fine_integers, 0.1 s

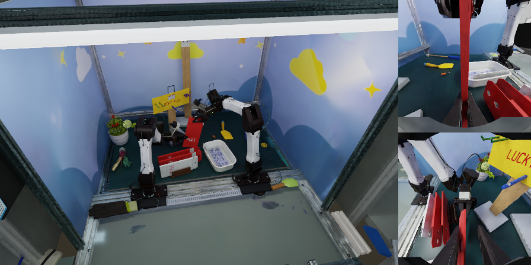R 331 -1 252, -1 88 -48, 100 -1 -3, 34. L 319 56 129, -4 -100 -7, -100 4 2, 9. Camera -795 143 1051, 77 -12 -62, -15 -99 0
33109,-82,25153,-15832,-15424,-9047,3438,31898,5614,12926,12394,-12632,11271,859

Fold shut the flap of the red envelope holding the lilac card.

30693,-1178,26759,-16308,-15443,-8419,3444,31784,5628,12873,12298,-12683,11266,0
